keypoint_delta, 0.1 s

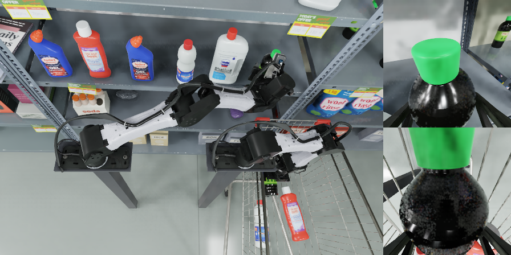R 506 1240 310, -1 100 -9, 100 1 0, 88. L 359 759 617, 23 22 95, 97 2 -24, 88. Camera 476, 8 90 42, 100 -9 0

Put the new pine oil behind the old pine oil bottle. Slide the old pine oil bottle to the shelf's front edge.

R501500500502499502493501502 L500501498497501501506500500
